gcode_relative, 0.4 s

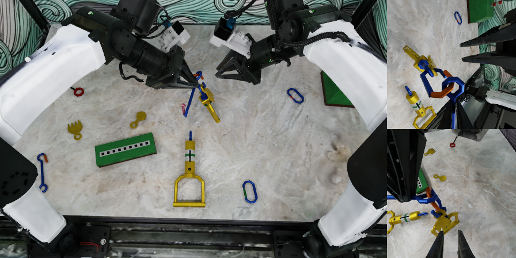R 381 -69 211, 7 75 -66, 99 -16 -7, 16. L 335 2 224, -2 -74 -67, -21 -65 73, 6. Camera -2 -18 698, 42 3 -91, 2 -100 -2

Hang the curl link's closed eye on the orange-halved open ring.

T1 G91 G1 X-7.7 Y-30.0 Z9.0 A10.4 B-3.4 C-4.5 S15.0
T2 G91 G1 X1.3 Y1.1 Z-0.1 A0.2 B0.1 C0.1 S0.0
